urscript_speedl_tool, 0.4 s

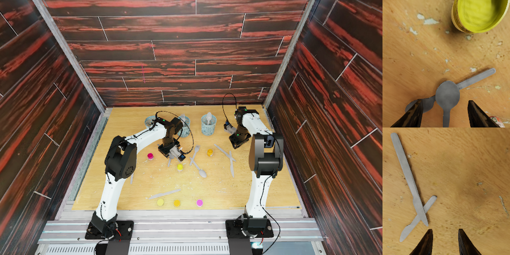R 245 813 511, 0 100 -2, 82 1 57, 32. L -127 848 484, -1 100 0, -68 -1 -73, 55. Camera 881, -1 78 62, 100 1 0

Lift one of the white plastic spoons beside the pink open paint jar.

speedl(in_tool([0.000, 0.000, 0.000, 0.00, 0.00, 0.00]), a=5) # right
rq_move(167) # right
speedl(in_tool([0.000, 0.002, 0.015, 0.00, 0.00, 0.00]), a=5) # left
rq_move(97) # left
